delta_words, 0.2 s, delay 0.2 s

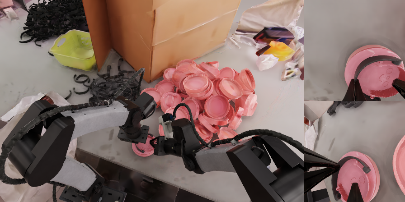R 5 677 357, -67 59 46, 74 58 34, 0. L -59 678 368, 3 99 16, 97 1 -23, 3. Camera 717, 0 77 64, 100 0 0

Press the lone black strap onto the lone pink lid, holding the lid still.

R left 2 up 4 away 1 tipaway 0 L right 0 open 15
